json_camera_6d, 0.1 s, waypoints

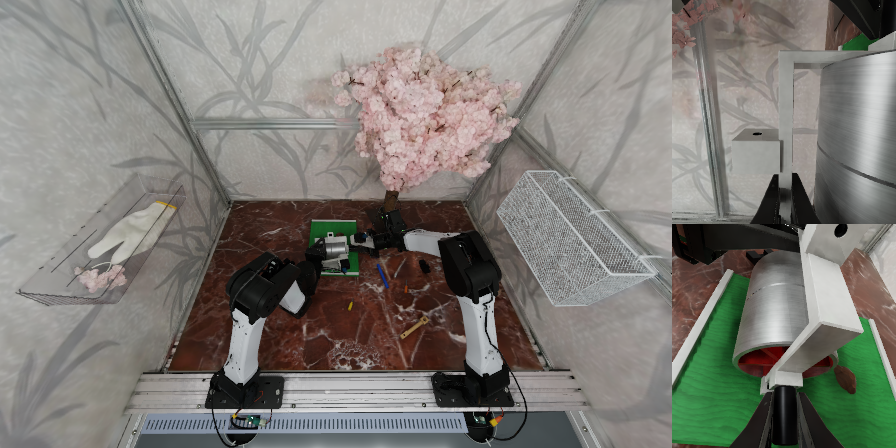R 65 91 889, -86 24 46, -7 -93 36, 15. L -50 64 836, 22 -75 62, 1 64 77, 9. Camera 797, 0 -64 -77
{"right": {"position": [0.065, 0.091, 0.889], "rotation": [-0.509, -0.273, -0.816, -0.070, -0.932, 0.356], "gripper": 0.015}, "left": {"position": [-0.050, 0.064, 0.836], "rotation": [0.975, 0.167, -0.146, 0.006, 0.640, 0.769], "gripper": 0.009}}

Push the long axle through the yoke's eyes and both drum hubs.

{"right": {"position": [0.062, 0.092, 0.886], "rotation": [-0.503, -0.267, -0.822, -0.076, -0.934, 0.349], "gripper": 0.000}, "left": {"position": [-0.053, 0.068, 0.831], "rotation": [0.974, 0.171, -0.151, 0.007, 0.640, 0.768], "gripper": 0.021}}
